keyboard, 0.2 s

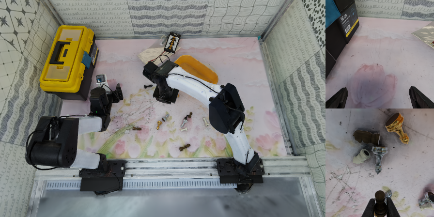R 5 771 335, 2 100 -2, 95 -3 -31, 15. L -274 762 410, -9 44 89, 100 0 10, 84. Camera 838, -1 93 36, 100 2 0

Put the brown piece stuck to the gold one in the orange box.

R> d15 r5 w10 q5 x15
